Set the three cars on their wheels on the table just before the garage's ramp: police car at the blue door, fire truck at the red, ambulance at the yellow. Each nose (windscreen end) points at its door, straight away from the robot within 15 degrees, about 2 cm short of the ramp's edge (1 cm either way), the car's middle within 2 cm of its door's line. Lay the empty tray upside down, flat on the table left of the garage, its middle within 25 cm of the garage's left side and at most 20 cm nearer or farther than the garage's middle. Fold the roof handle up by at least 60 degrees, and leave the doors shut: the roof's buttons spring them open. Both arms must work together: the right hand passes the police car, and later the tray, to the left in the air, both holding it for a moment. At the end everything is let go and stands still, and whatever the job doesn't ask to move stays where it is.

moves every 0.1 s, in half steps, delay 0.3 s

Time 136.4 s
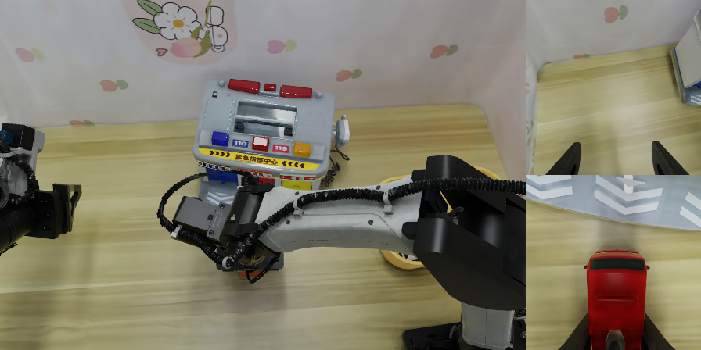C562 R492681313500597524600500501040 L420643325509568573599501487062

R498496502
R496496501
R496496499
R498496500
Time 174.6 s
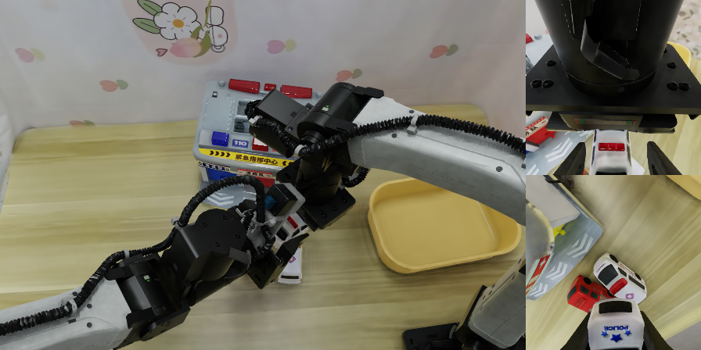C562 R514659318495600496561501421038 L508648312570543557563501422054

R504500501 L481560491488500525500
R504498501 L481560491488500525500
R504498501 L481556489489500523500
R504498501 L483544490489500519500
L485532492492500515500
L489522494494500511500
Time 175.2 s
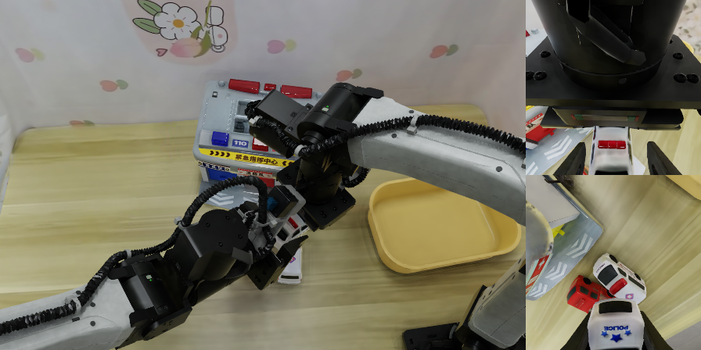C562 R514659318495600496561500421038 L507651312568547556563501422054

L492514497497500508500
L496504499
hold
L502496502
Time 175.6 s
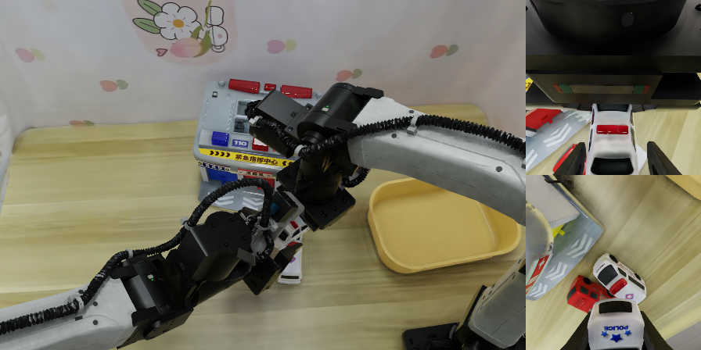C562 R514659318495600496561500421038 L505655311565553554563502422054

L504494503
L504494503
L503494505
L501494504
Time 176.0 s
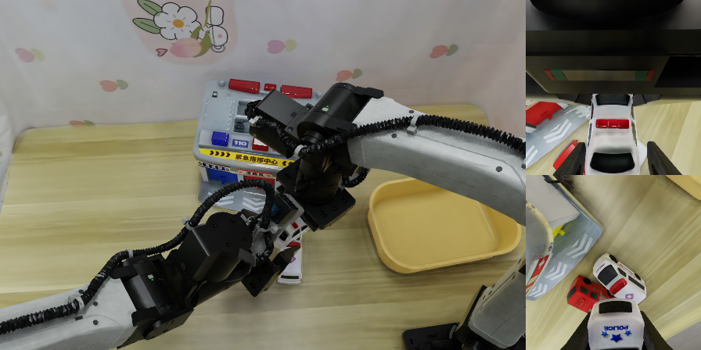C562 R514659318495600496561500421038 L505656311565555553562503422054

L504494503
L504492503
L504492503
L501492504
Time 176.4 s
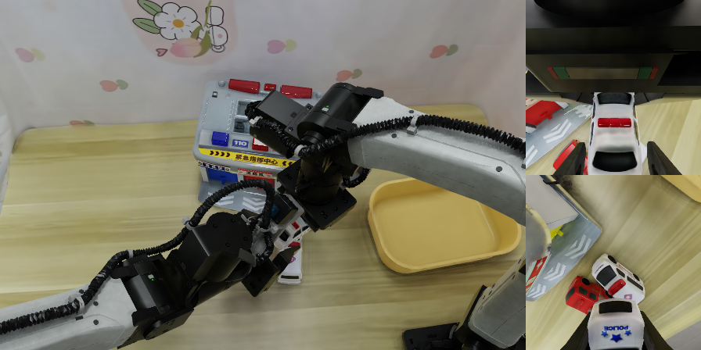C562 R515659318496600496562500421038 L505656311565555553562503422054

L502494502
L502494502
L502496502
L502496502502500498460
L502496502502500498460
L502496500500500498463
L502496500500502498463
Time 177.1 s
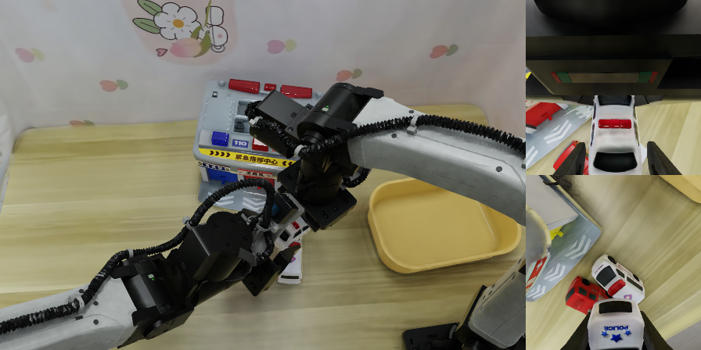C562 R515659318496600496562499421038 L505656311564554554563503422038

L502496500500502498463
L502496498
L504496499
L504496499
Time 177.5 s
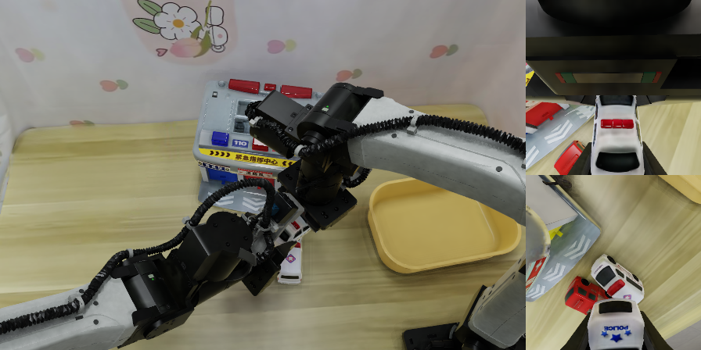C562 R515659318496600496562500421038 L505656311564554554563503422038

L502496498
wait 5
R498500502500500502523
R498500502500500502523
R498500500500500502521
hold
hold
hold
hold
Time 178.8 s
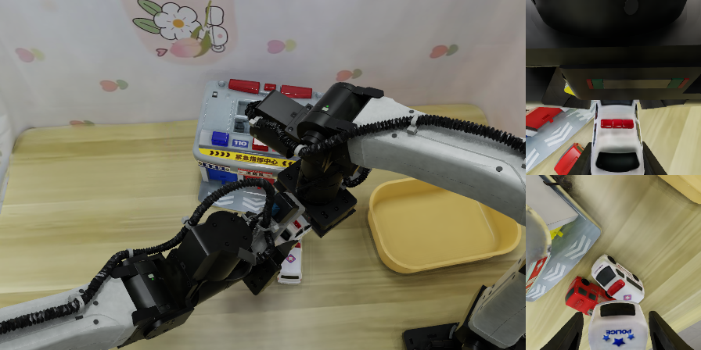C562 R515659318496600496562500421059 L505655311565553554562503422038

hold
R509480509
R522460519
R540438520500502500486
R559426510498504498486
R561428500498504498492 L501504496
R572450488502508498500 L493506495498494500490
R589480470501512496500 L480510495498486500490
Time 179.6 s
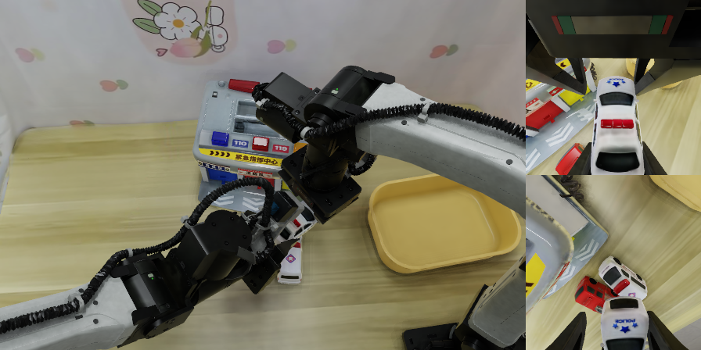C562 R518653322495600497560501420046 L505655312565553555563503422038

R601506458499516492500 L472512496498480502490
R607518457499518490500 L456516494498470502490
R603522460501520492500 L444526496497462504490
R598524465503522492500 L432534498497456506490
